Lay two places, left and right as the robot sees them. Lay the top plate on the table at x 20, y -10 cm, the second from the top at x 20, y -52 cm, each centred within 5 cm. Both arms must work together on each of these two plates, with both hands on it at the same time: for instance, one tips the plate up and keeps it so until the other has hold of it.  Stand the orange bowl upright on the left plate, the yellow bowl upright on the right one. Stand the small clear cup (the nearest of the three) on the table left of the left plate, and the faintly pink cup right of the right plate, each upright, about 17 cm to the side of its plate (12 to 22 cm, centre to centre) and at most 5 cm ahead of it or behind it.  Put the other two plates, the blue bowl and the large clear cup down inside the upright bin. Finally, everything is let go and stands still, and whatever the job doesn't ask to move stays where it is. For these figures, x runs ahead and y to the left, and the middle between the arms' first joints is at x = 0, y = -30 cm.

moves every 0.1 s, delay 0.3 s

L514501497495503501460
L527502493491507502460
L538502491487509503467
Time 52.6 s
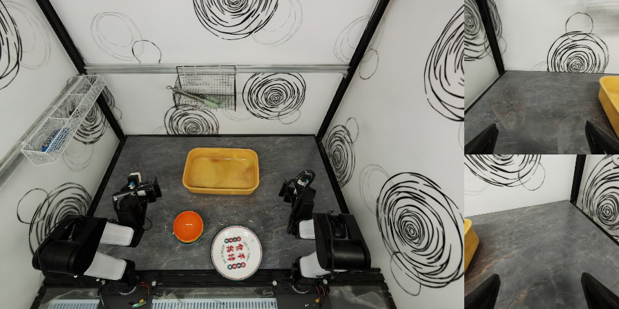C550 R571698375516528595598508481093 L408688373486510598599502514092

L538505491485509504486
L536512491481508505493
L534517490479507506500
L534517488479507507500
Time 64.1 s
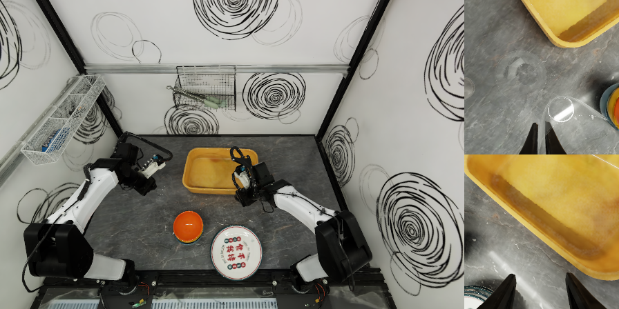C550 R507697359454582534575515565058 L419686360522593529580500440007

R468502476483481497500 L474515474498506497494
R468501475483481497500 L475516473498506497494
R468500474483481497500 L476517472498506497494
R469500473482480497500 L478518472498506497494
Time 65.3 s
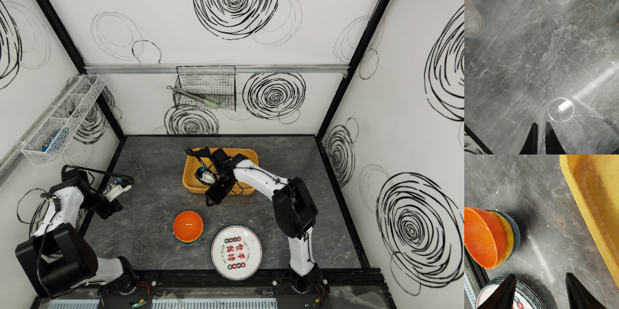C550 R477697352455588486542535584058 L388697341521594527579500438007

R493499481489492498500 L506517494499502494494
R493499480490492498500 L505517494499501494494
R495500480490493498500 L505516495499501494494
R495500481490493498500 L506515496499501494494
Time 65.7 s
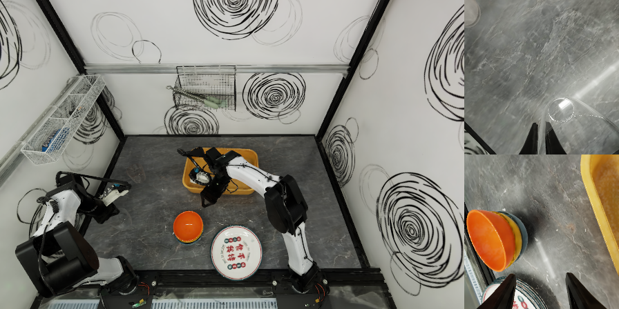C550 R474697350457588479538539584058 L386700340520594527577502436007

R495500482490493498500 L506515496499501494494
R496500482490493498500 L507514496499501494494
R499500482491495498500 L508511496499501494494
R502499482492496498500 L509508496499501494494
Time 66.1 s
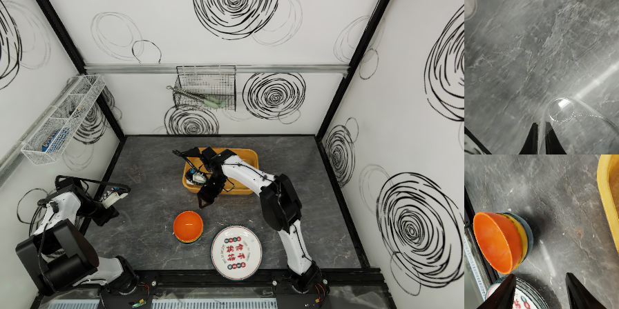C550 R472697349458587475535541584058 L385703339520594528577502436007

R503499484493496498500 L510507496498501494494
R502499485493496498500 L510507496498501493494
R502499485493497498500 L511507496498501493494
R502500487494497499500 L510506496498500494494
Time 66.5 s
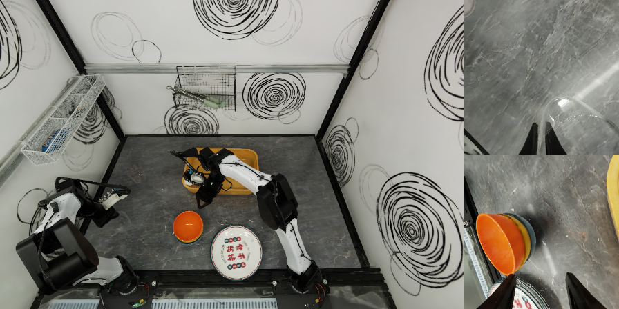C550 R471697349459587472533542584058 L384704339520594528577503436007

R502501490495498499500 L507503496499500496494
R502501494497499499500 L504501498
R501501498 L502500499
L501500499
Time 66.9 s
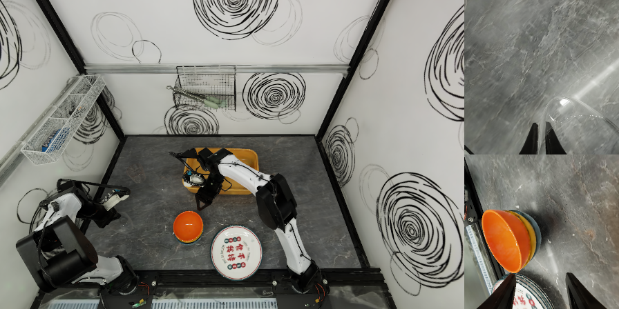C550 R471697346460586467531546583058 L386706338524593527576499435007

hold
hold
hold
hold
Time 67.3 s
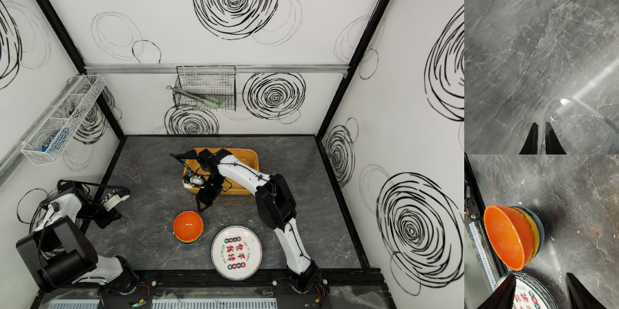C550 R472697345461586466531547583058 L387706338525593527576498435007

R493509493
R487517485
R484527480
R484532480
R485527490501503501500
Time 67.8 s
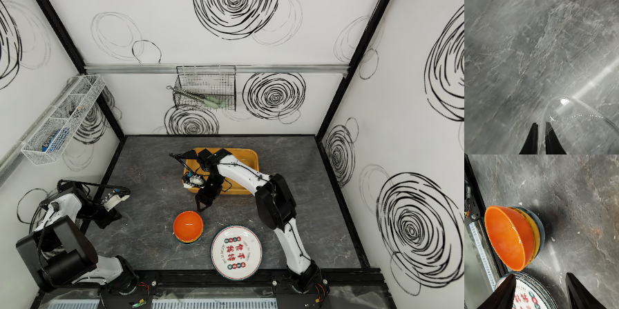C550 R470698343461586466530547583058 L387706338526593527576497436006

R487524496502504501500
R489522499502504501500
R492522498501503500500
R495520498
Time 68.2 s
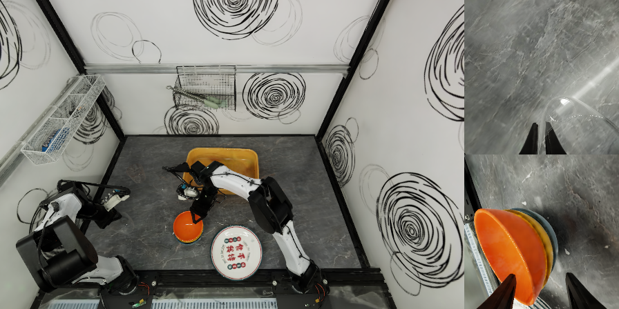C550 R465707337462585464529547583058 L387706338526593527576497436006

R497518498
R499513499
R501510500
R502508500
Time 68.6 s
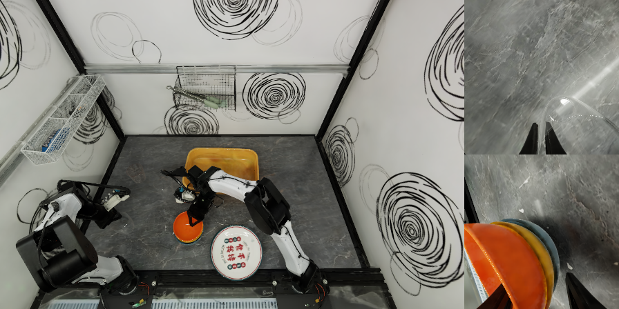C550 R462711336461585465529547583058 L387706338526593527576497436006

R503508500
R504508500
R504508499
R503507500
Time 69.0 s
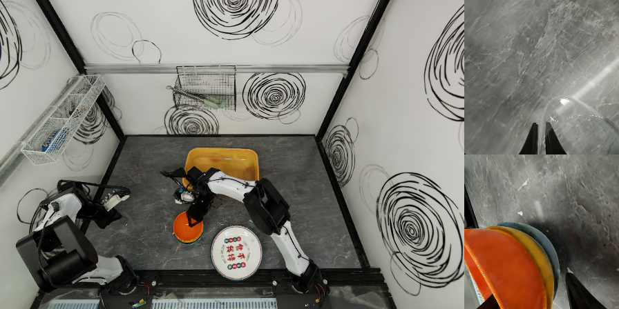C550 R462711336460585466529547583058 L387706338526593527576497436006

R502504501
R501502502501501499460
R501502501501500499460
R501502501501500499462
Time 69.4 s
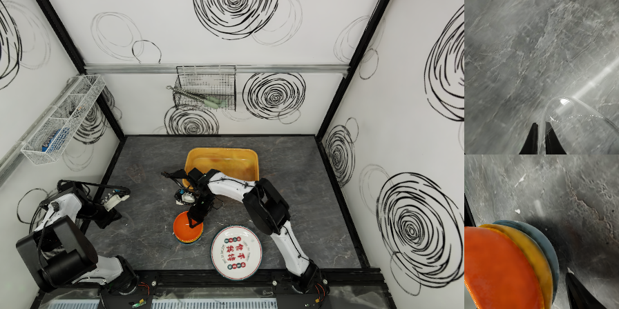C550 R462713335461585465531548582058 L387706338526593527576497436007

R501500499500500500477
R501500499500500500477
R501500499500500500477
hold
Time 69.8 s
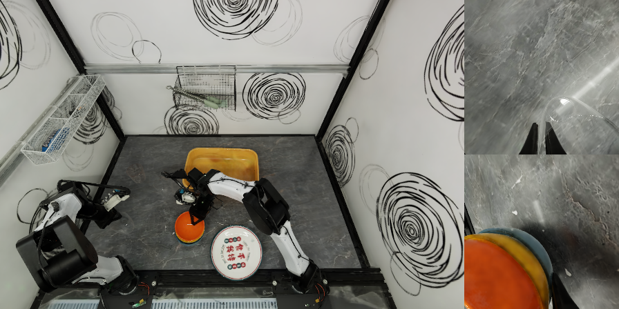C550 R462714336461586467532547583024 L387706338526593527576497436007

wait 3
R501489499
R501478499
R501467499
R500456500
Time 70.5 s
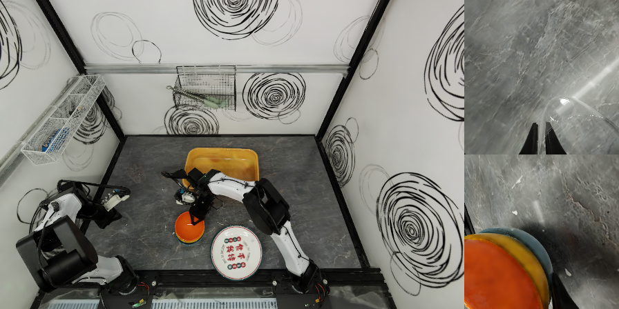C550 R462713336461586467531546583024 L387706338526593527576497436007

R497457500
R491458501500499506490
R488463502500499508490
R488465501500499508490
R487466502501499509490
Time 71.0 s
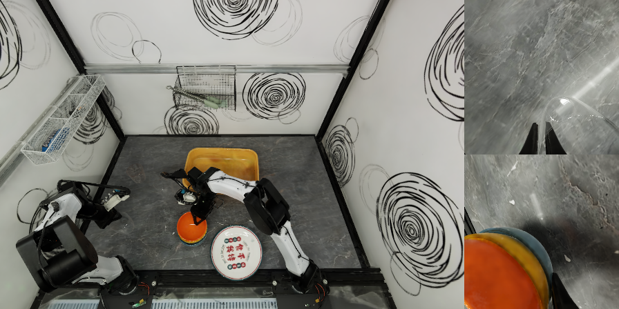C550 R465712335467588466535544582024 L387706338526593527576497436007

R487468502501499509490
R487470502501499509490
R490475500500500508490
R493480497499500507490
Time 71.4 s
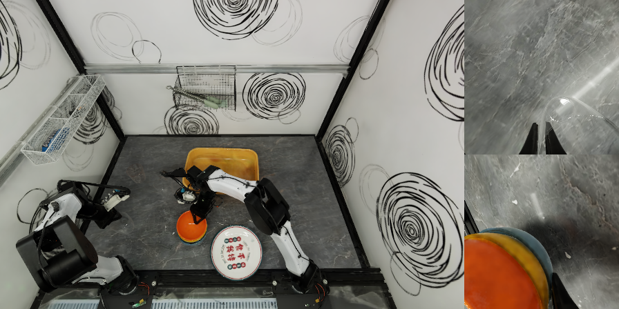C550 R465709336468588466535544583024 L387706338526593527576497436007

R495486496499500505490
R497492498499500503490
R498498499
R499502500
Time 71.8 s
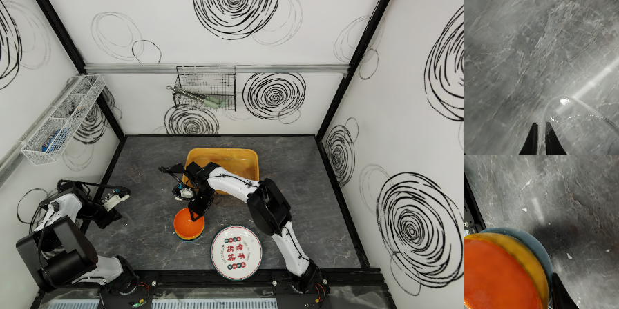C550 R463704336464587467533545583024 L387706338525593527576497436007

R499502501
R499502501
R499502501
R499502501
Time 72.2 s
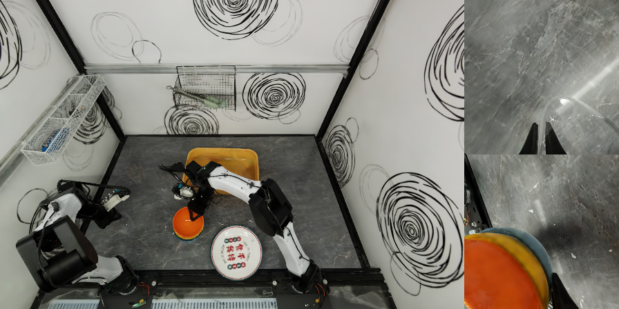C550 R463702336462586466532546583024 L387706338525593527576497436007

R499502501
R499502501
R499502501
R499502501
R511495506499504500490
R522488512499509499490
R533481516499512499490
R541475518498515498490
R544474517498515498490
R543477513497515497490
R544482510496514496490
R544485509495514495490
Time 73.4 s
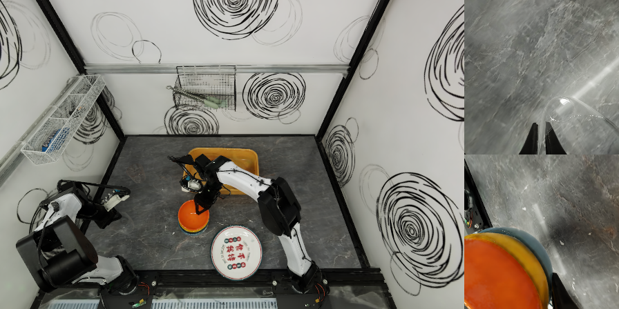C550 R471694343456586472541546578024 L387706338525593527576497436007

R544487510495514495490
R545488510495514495490
R547489511495514496490
R547491510495514496490
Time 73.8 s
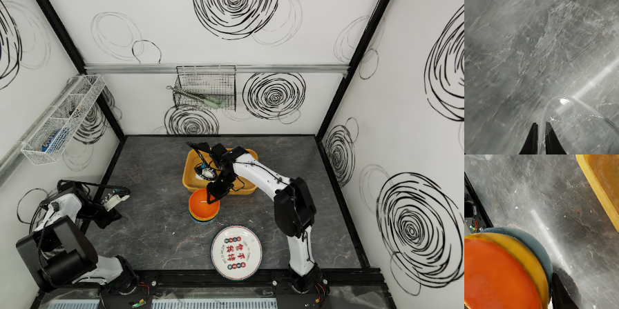C550 R482687348453586478553547571024 L387706338525593527576497436007

R547493510495514496490
R546495509494514496490
R546498509494514496490
R546499509494513496490
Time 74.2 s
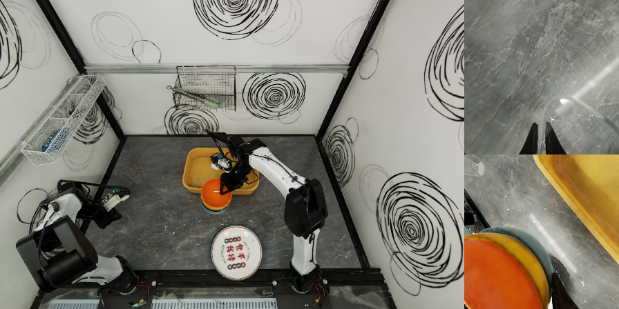C550 R495682355451586484563547561024 L387706338525593527576497436007

R546500510495513496490
R546501510495513496490
R545501511496513496490
R545501512497512496490
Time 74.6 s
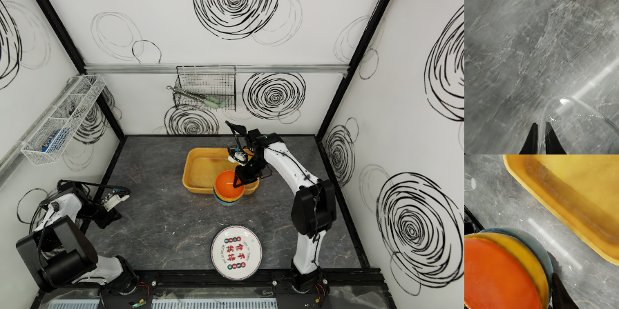C550 R509680361450586489573548549024 L387706338525593527576497436007

R545501512497512496490
R545502513497512496490
R545505514497512496490
R546509515497512496490
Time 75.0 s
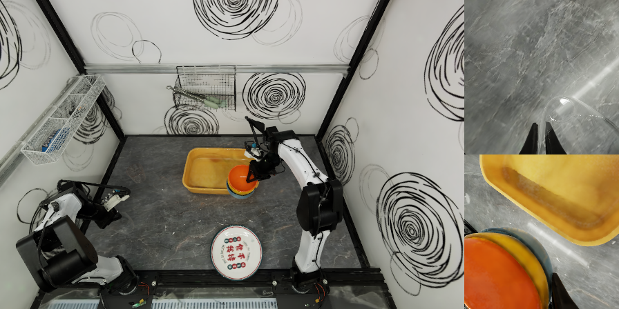C550 R522680366450586494580549536024 L387706338525593527576497436007

R545515515496512495490
R545519515495512495490
R544525516494511495490
R545528516493512495490
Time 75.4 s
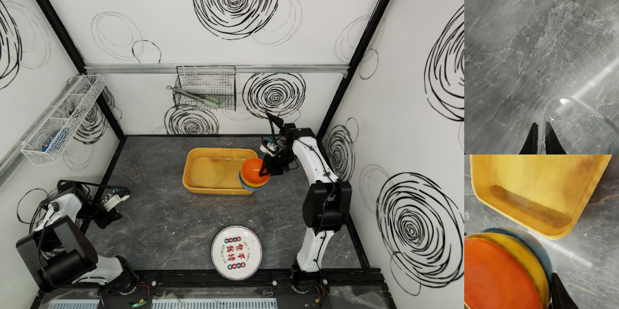C550 R535678372449586502584549524024 L387706338525593527576497436007

R545530517494512494490
R545531517495513494490
R544532517495513494490
R544534517495514494490
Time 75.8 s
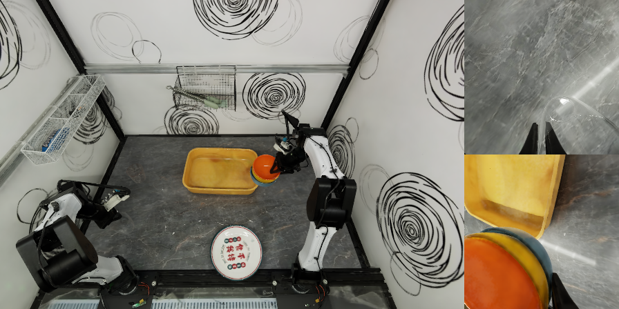C550 R547682378450587506586549511024 L387706338525593527576497436007

R544536517494514494490
R544538516494514494490
R543538516494514495490
R543538515495514495490
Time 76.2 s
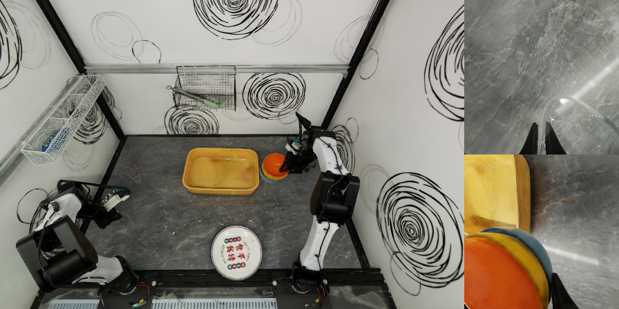C550 R558689383453587511588548498024 L387706338525593527576497436007

R532529510496510495490
R529528509496509495490
R527527507496508495490
R526529507495508495490
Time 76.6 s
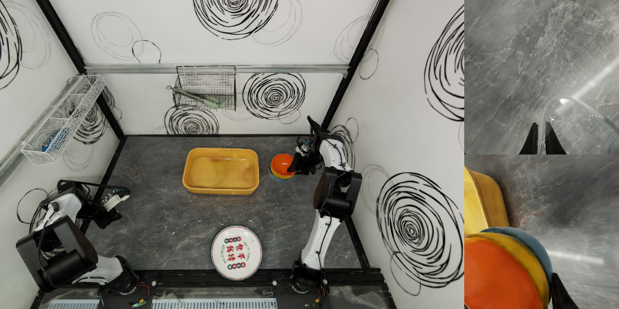C550 R569697388455588516587547485024 L387706338525593527576497436007

R522527504495506495490
R520527502495504495490
R517525500496503496490
R516525500496502496490
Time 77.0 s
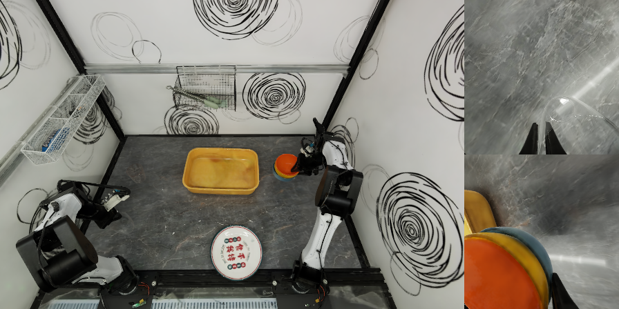C550 R573701391457589518586546479024 L387706338525593527576497436007

R514525499496502496490
R514526497496501496490
R513526496496501496490
R513527495495501496490
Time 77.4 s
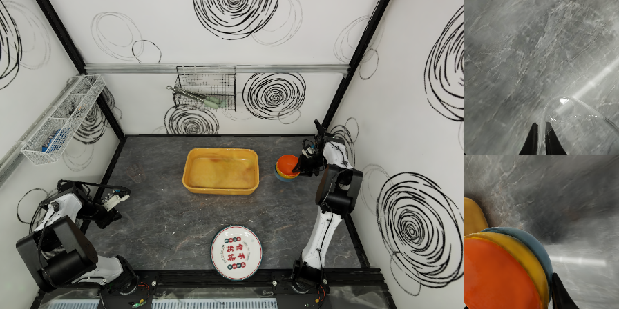C550 R575704393458589519586546478024 L387706338525593527576497436007

R513528494494501497490
R511527492494501497490
R510524491494501497490
R509521491495500497490
